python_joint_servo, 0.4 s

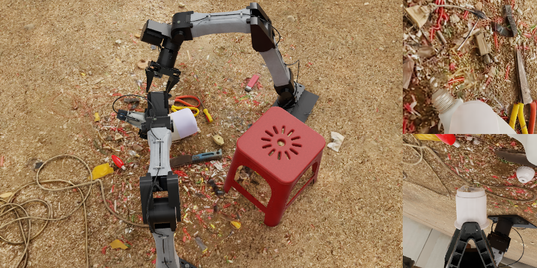R joints 28 114 105 -58 -47 91, 343 -79 208, -10 78 -62, -82 -42 -39, 59. L joints -55 110 92 -36 -15 -70, 321 13 160, 54 -32 -78, 18 -86 48, 38. Camera -252 659 1452, 27 -46 -85, -86 -50 0
right.servo_j([0.483, 1.990, 1.834, -1.007, -0.828, 1.584])
right.gripper.move(0.059)
left.servo_j([-0.964, 1.912, 1.612, -0.633, -0.264, -1.216])
left.gripper.move(0.038)

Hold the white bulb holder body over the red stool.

right.gripper.move(0.058)
left.servo_j([-0.967, 1.916, 1.622, -0.630, -0.270, -1.218])
left.gripper.move(0.028)
